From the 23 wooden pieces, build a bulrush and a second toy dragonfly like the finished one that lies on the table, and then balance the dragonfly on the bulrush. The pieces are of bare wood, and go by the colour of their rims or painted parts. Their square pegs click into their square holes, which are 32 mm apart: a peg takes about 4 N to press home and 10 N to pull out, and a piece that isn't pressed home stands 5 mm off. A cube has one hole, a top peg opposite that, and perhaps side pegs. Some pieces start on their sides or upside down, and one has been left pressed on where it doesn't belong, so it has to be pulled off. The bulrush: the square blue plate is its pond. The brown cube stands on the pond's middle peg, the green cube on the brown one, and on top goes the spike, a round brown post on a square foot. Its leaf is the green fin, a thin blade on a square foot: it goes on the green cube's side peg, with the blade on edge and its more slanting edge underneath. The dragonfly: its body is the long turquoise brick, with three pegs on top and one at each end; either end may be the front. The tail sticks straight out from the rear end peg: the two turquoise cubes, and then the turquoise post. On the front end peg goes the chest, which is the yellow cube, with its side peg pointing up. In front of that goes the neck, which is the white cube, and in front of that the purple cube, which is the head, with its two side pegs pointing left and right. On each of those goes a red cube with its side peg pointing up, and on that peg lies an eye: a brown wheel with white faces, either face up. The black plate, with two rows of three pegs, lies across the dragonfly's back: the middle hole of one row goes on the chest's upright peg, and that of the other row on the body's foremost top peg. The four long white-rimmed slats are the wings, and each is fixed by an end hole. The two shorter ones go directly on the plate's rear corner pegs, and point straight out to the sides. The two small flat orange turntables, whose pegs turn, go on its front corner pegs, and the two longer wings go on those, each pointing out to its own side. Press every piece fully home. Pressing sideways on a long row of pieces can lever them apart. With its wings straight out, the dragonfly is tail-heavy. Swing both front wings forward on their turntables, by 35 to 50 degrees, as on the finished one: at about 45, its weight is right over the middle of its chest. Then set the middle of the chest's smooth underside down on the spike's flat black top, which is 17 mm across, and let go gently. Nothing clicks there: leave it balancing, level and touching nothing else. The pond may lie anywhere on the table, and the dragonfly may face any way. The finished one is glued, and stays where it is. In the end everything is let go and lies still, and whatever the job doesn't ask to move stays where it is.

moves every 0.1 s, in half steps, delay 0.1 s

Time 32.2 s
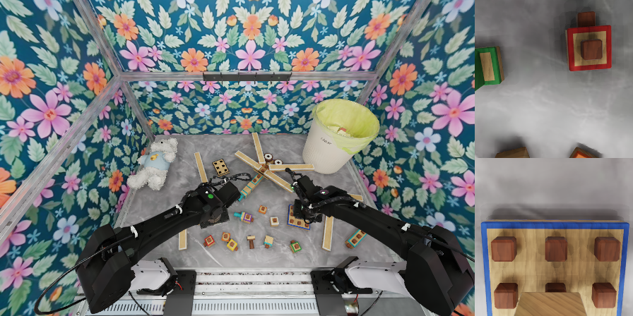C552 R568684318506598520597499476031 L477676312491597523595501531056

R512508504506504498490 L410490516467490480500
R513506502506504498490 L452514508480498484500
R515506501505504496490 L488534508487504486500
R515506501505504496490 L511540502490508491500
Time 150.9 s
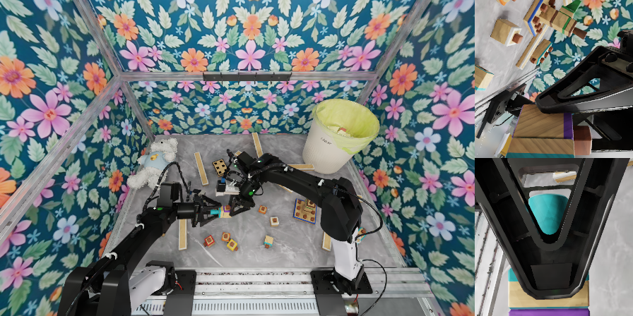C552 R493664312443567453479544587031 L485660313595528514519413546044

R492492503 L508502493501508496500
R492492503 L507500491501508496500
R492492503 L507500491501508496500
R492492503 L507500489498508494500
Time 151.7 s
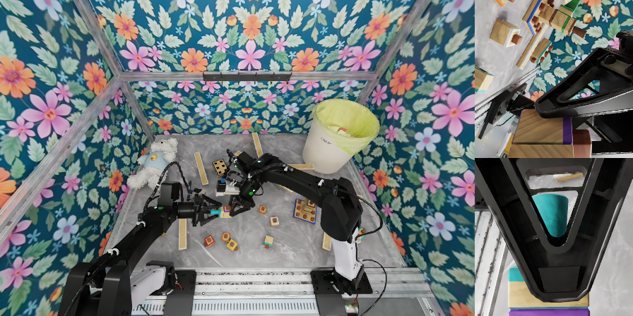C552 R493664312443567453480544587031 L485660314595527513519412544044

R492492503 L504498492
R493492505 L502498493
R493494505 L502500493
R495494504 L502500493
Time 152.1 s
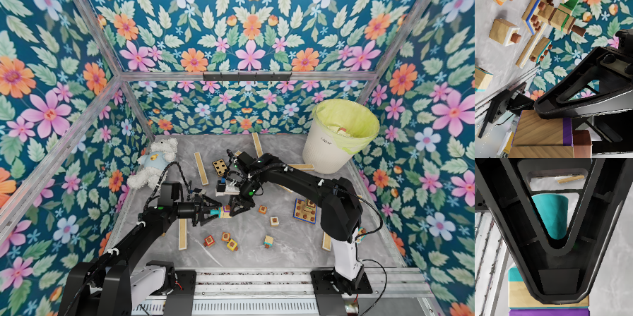C552 R493663312442566452479545587031 L485660313595527513519412543044

R496496506 L502500495
R496496506 L502502495
R498498505 L501502496
R498498505 L501502496
R498498505 L501502496
R499498504 L501502496
R499498504 L501502496
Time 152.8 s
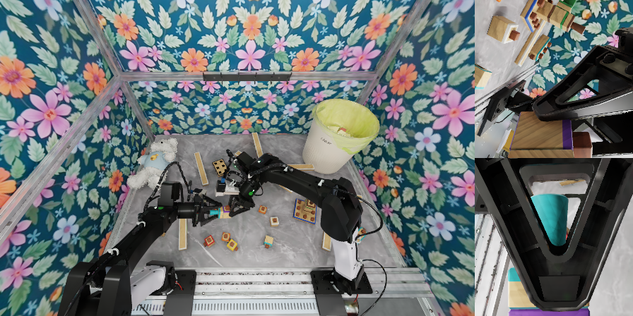C552 R493663311442566452478545587031 L485660313596526512519412544044

R500498506 L499502498
R500500506 L499504498
R502500506 L499504498
R500500506 L499504498
R502500506 L499506496498500501460
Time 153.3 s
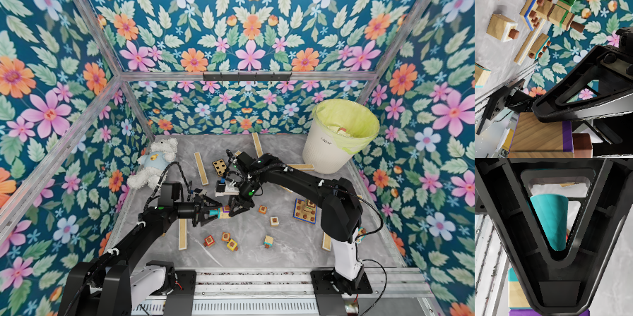C552 R492663311442566452478544587031 L486660313596526512519412544044

R502500506 L499508496498500501460
R501504504 L499502498500500500470
R501504504 L497504499500500500470
R501504504 L497504499500500500470
R501504504 L499504498
R501504504 L499504498
R501504504 L497504499
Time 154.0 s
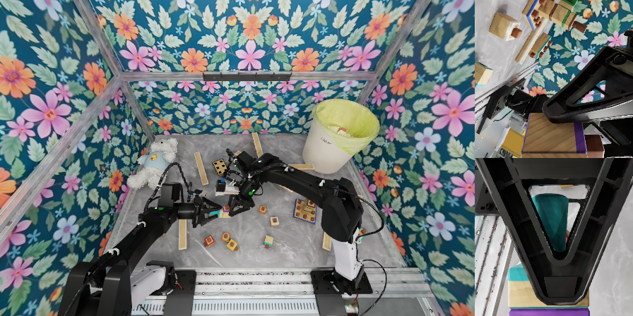C552 R492662311442566452478544587031 L485660312596526511519413545031

R501504504 L497504499
R501504504
R501504502 L499504498
R501504502 L501504497
R501504502 L501504497
R501504502
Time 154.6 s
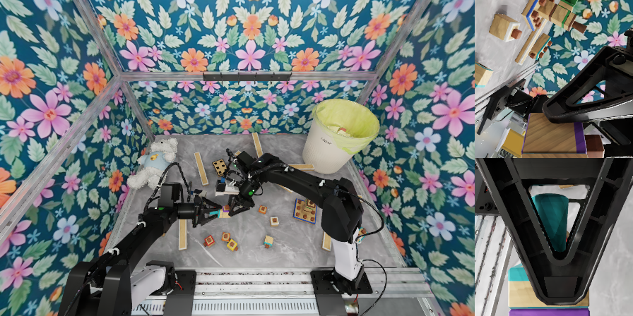C552 R492662311442566453478543587031 L485660313596526512518412544031

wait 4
L495506491497500503490
L488508485493500505490
L477498483493498511490
L469486483494496519490
R505498507 L467470490498492524490
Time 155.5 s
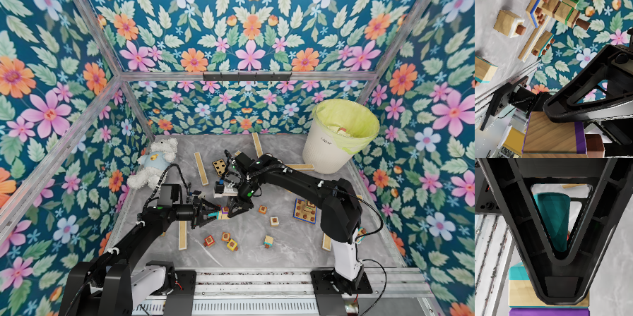C552 R491663310442566452476543587031 L484660311596527511520413545031

R511504507498504494490 L466460493503490527490
R519512506499504490490 L466462493504490524490
R527522505497506484490 L468462494503490522490
R536530506497506478490 L473466495505492520490
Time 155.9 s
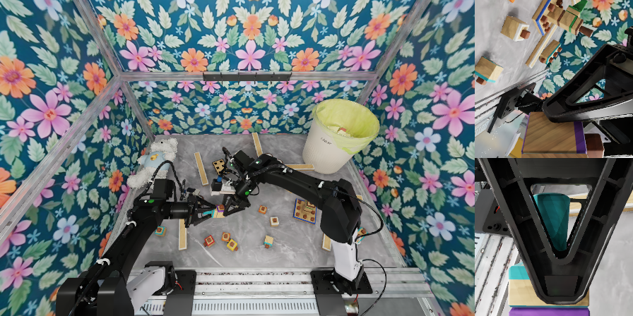C552 R487658310436560451470539587031 L480655311592535514526414544031

R543536508497508473490 L475466496505492520490
R548542509496510470490 L475466496506492517490
R552548509495510468490 L476466498506492517490
R555552511496510463490 L477462500510492516490
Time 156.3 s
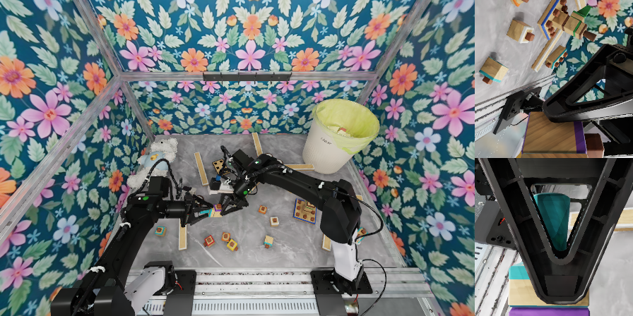C552 R484656310434556450466537586031 L478652310590541516530416544031

R559556511495512461490 L477458502512492515490
R563560512494512460490 L480462503513492512490
R565566511494514458490 L484470503510492511490
R568568512493514456490 L486472503512494509490
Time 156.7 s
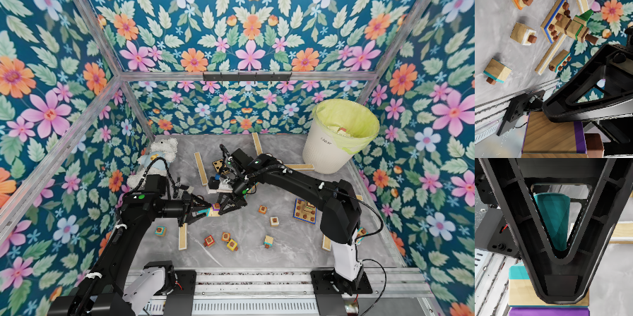C552 R483654309433554450464535586031 L476650310588544517533416544031

R570570512492514454490 L487472505511494507490
R570570512492514454490 L487472505511494507490
R570570512492514454490 L487474505511494507490
R570570512492514454490 L487474505509494507490
R570570512492514454490 L487474505511494507490
R570570512492514454490 L487474505511494507490
R570570512492514454490 L487474505511494507490
R570570512492514454490 L487474507511494507490
R570570512492514454490 L487474507511494507490
R570570512492514454490 L487474507511494507490
R570570512492514454490 L483470500508494512490
R570570512492516454490 L479464495508492516490
R570570514492516454490 L475458494509490520490
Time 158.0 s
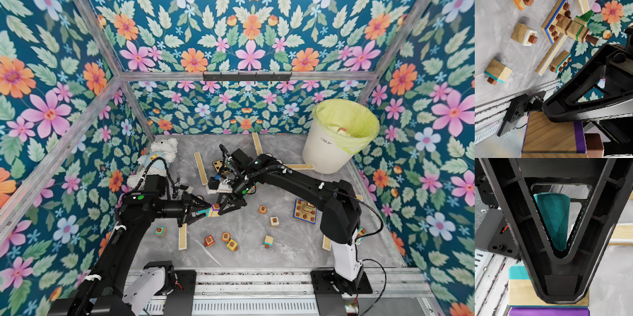C552 R482653309432553450463535586031 L476650310588545517534417544031

R573572515494516451490 L475454494511488519490
R577578515492516448490 L475450496513488519490
R580586517492518446490 L475446500515488518490
R582590518490518442490 L477452502513490514490
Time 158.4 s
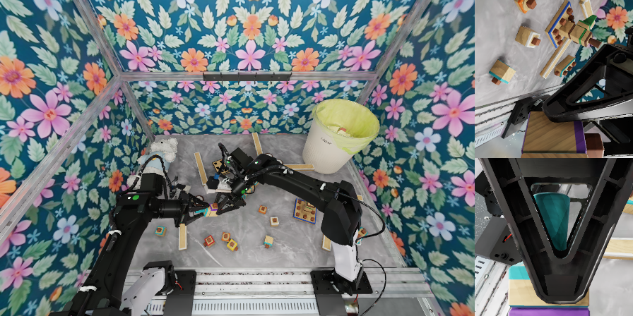C552 R481650308431551449460531586031 L475646309585549520537418544030

R585596519490520440490 L480460503513492512490
R587604518486520437490 L482468502512492511490
R587606518486520437490 L482470502512492511490
R587606518486520437490 L482470502512492511490
